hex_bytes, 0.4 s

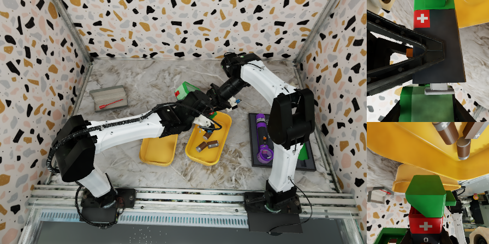R 71 679 448, -68 69 -26, 29 -7 -96, 27. L 29 644 464, 22 54 81, -68 68 -26, 55. Camera 842, -2 87 50, 100 2 0

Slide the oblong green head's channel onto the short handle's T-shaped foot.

803803804800800800DBC8028138047FA8097FD8E0
